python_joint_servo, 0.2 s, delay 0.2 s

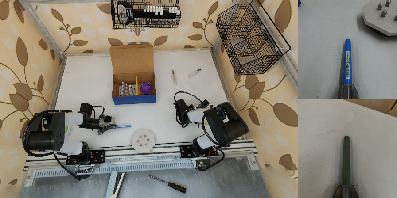R joints 22 85 19 -11 56 74, 229 -364 13, 42 -72 -55, -86 -51 1, 10. L joints -2 85 20 -21 60 86, 160 155 20, 0 -86 -51, -100 0 1, 9. Camera -141 -33 889, 48 -2 -88, -6 -100 -1
right.servo_j([0.380, 1.475, 0.336, -0.199, 0.977, 1.284])
right.gripper.move(0.010)
left.servo_j([-0.030, 1.492, 0.345, -0.360, 1.043, 1.495])
left.gripper.move(0.009)

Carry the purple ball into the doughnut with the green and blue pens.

right.servo_j([0.380, 1.511, 0.300, -0.111, 1.033, 1.289])
right.gripper.move(0.000)
left.servo_j([-0.031, 1.534, 0.326, -0.287, 1.044, 1.496])
left.gripper.move(0.000)
